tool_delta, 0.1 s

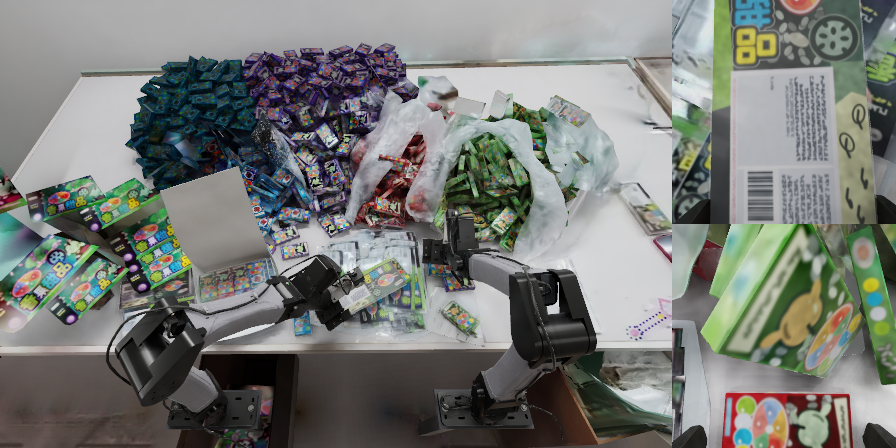R 283 882 499, 3 80 60, 100 1 -6, 91. L -13 856 337, 45 85 28, 46 5 -89, 86. Camera 917, -2 83 56, 100 3 0

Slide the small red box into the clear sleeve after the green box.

R482502511499496499501 L500500500500500500489
